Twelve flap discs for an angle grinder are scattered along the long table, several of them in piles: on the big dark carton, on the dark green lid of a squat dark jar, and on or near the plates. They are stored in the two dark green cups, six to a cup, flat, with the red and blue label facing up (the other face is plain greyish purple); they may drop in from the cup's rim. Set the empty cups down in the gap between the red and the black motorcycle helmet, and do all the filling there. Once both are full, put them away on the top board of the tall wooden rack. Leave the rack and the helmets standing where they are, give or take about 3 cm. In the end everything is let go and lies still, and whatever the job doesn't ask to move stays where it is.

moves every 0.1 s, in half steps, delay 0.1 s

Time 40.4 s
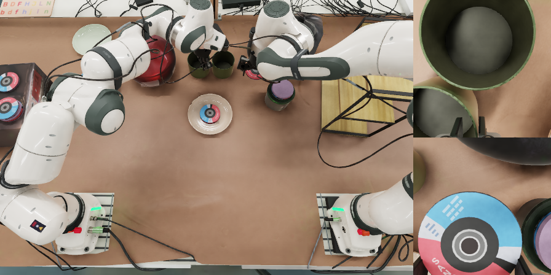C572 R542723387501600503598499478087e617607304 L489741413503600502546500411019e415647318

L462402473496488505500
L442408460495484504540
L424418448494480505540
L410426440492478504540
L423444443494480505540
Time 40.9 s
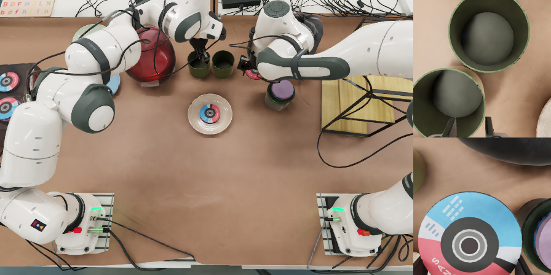C572 R542723387501600504598500478087e617607304 L481725412503600502552500415052e411635315

R496502502 L421446442495480504540
R489504504502498501490 L423446440496480502530
R482506507 L417442438496478502517
R484506505 L429450445499480502500
R469512511501494498490 L423448443499480502500
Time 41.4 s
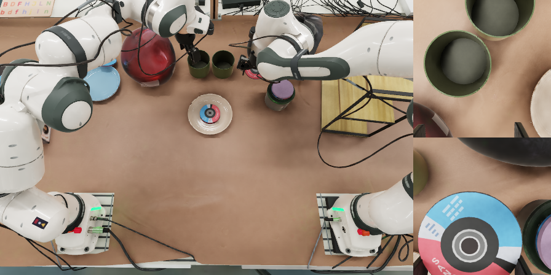C572 R542723388501600504598500479087e616607305 L470717407502600501559499419088e404621310

R455518516501492498490 L420446440499480502500
R447522520501492498490 L424452444499480502500
R430530529500492500490 L416452442499478502500
R418536538500492500490 L413454440499478502500
R410542544501492498490 L403460435499476502500
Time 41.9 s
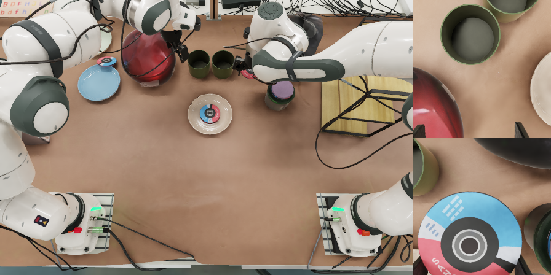C572 R535724389500600507599501484087e613610307 L460710402502600501565499424088e398612303

R405544548501490498490 L397464433499476502500
R406546546501492496490 L394472431499476502500
R409546546499492494490 L393478429499476502500
R414548549499492494490 L393484429499476502500
R417552552501490496490 L394488428500476503500
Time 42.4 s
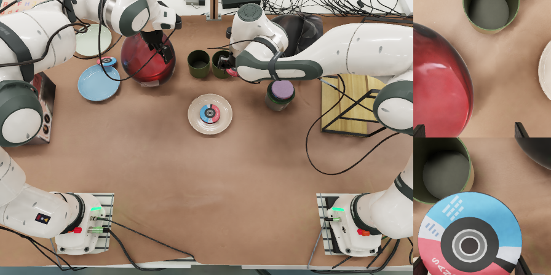C572 R519729396499600509600502492087e605621314 L442705395501600500573499432088e390602293

R432554551501492496490 L396490429502476501500
R446556550499492494490 L397490428500476500500
R465544536499496494490 L398490426500476500500
R478532526499498494490 L397490428500476500500
R486522515 L400490427500476500500
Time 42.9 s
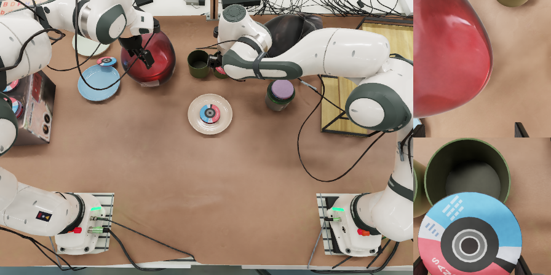C572 R512735402498599510600502495087e599630318 L426705389501600500580499440088e385597284

R491514508498500493490 L401490428500476500500
R494512505498500493490 L403490430500476500500
R493514502498500493490 L403490430501476498500
R491514505 L406490429501478498500
R489510507 L406490429501478498500
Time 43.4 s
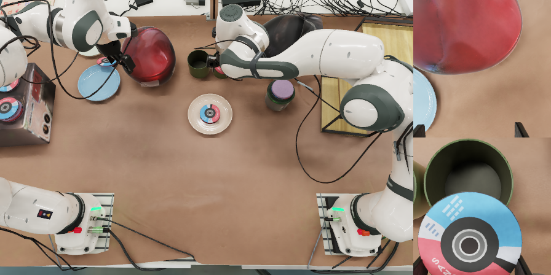C572 R511737402501600509600499496087e597634319 L407704381500600499587499450088e380592274

R494504508 L407490428501478498500
R499498507 L407490428501478498500
R502494504 L408492429501480498500
R503492500 L408492429501480498500
R502494497 L410492430501480498500
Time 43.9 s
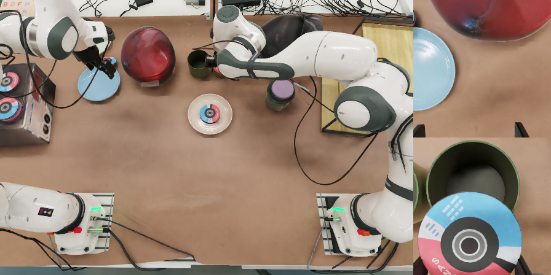C572 R510737403501600510600499495087e596636320 L390704374500600499592499461088e376590265

R502498494 L409492432503482500500
R502498494 L409492432503482500500
R502498494 L409494432503484500500
R502498494 L407494431503484500500
R502498494 L407494431502484501500
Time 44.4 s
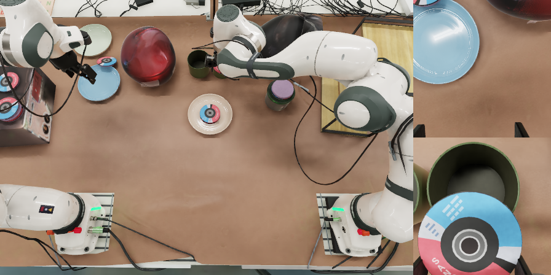C572 R510737403501600510600499495087e596636320 L375703367501600499596499471088e374589258

R502498494 L407494431502484501500
R502498494 L407494433500486503500
R504498495 L406494432502486504500
R504498495 L406494432501486506500
R502496497 L406494429501486506500
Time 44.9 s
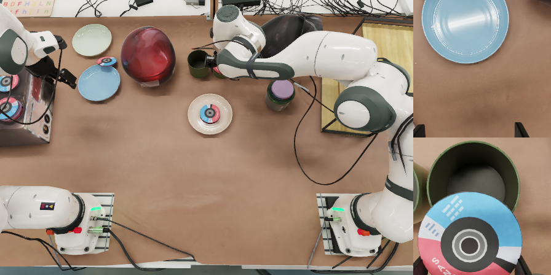C572 R510737403502600509600499496087e596636320 L358703361502600500598498482088e372589252

R502496497 L406494429499486504500
R503496500 L408496429500486503500
R503496500 L411496429500486503500
L411496429499486504500
L414494428499486504500
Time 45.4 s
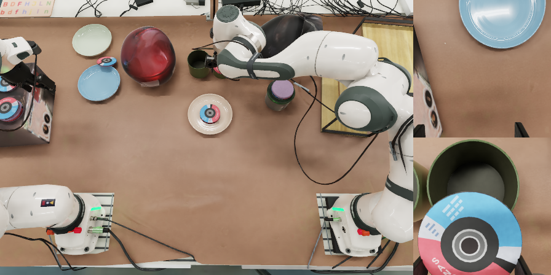C572 R511737403502600510600499496087e596635320 L340702354502600501600498493088e371589248

L416494429498486503500
L416496429498486503500
L417496431498486503500
L417496431498486503500
L419496432498486503500
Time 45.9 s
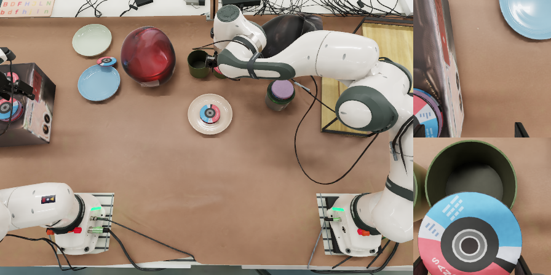C572 R511737403502600509600499496087e596635320 L321702345502600501600498505088e370589246

L422496437498488503500
L445496450498492503500
L453500459498494503500
L459506465498494503500
L459510468498494503500
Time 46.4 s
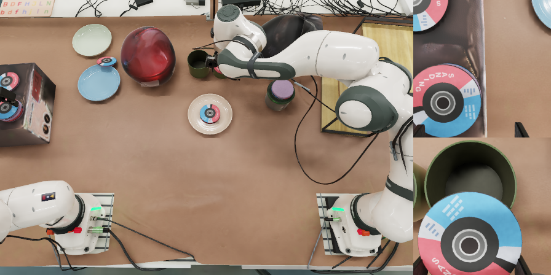C572 R511737403502600509600499496087e597635320 L312703339502600501599498511088e369589245

L460512469498496503500
L468514473496498505500
L474518478495500504500
L480522480495500504500
L482526481495502504500
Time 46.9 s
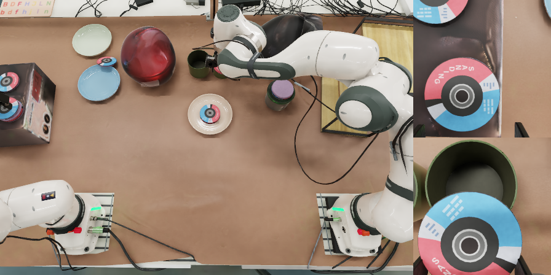C572 R511737403502600509600499496087e597635320 L307703337502600502599498514088e369589245

L480526480495502504500
L482528478495502504500
L484526478495502504500
L489520479
L492516481
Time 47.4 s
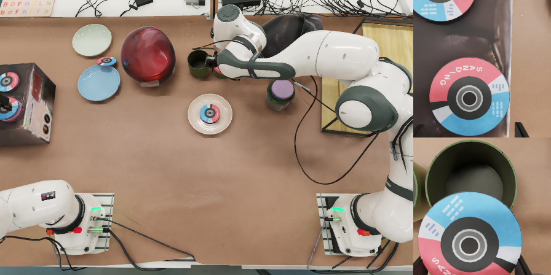C572 R511737403502600509600499496087e597635320 L305706337501600502599498514088e368589247

L495512481
L495510481
L495510481
L495510481
L498510483
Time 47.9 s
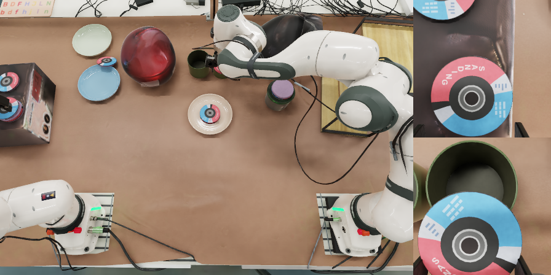C572 R511737403502600510600499495087e597635320 L304707336501600501599499514088e368589248

L500508487
L501504493
hold
hold
hold
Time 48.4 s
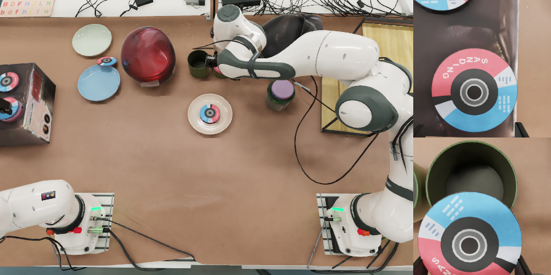C572 R511737403502600510600499495087e597635320 L304708334500600500599500513088e368589248

hold
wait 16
R499502524 L507518498
R500502548 L511534496
R500506568 L510542497
R501514577 L506544499
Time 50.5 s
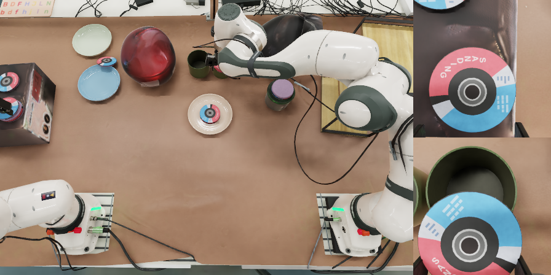C572 R511736407501599510600500494087e596638321 L305710334500600500599500513088e368589247

R501522567 L499536504
R497526553 L495528509
R494524534 L492522517
R492520519498494499490 L491518521
R494516508500494497490 L492518524
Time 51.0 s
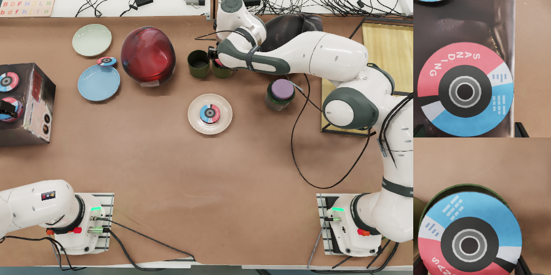C572 R512741416500600510600501493087e595647324 L306713333500600501599500513088e368589247

R493512502500494497490 L492518527
R493508502500494497490 L492518527
R493506502501494496490 L492518527
R492504504501494496490 L494516528
R492504504501494496490 L495516526
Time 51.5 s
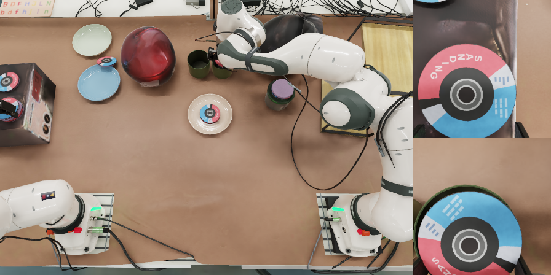C572 R512743416500600509600501493087e594649325 L306714333500600501599500513088e367589249

R495502504501494496490 L495514526
R495502504501494496490 L495512526
R498500503501494496490 L495512526
R498500503501494496490 L494512524
R498500503501494496514 L498514516
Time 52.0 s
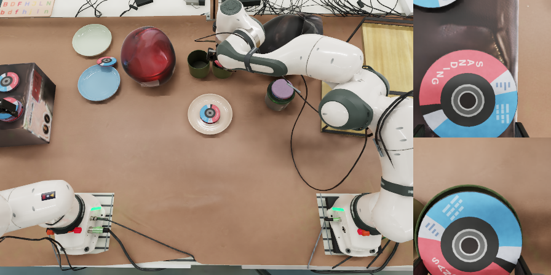C572 R512744416500600509600501494087e593650325 L305714336499600501599501513088e367589251

L498512509
L500506503
hold
L502496497
L504494495
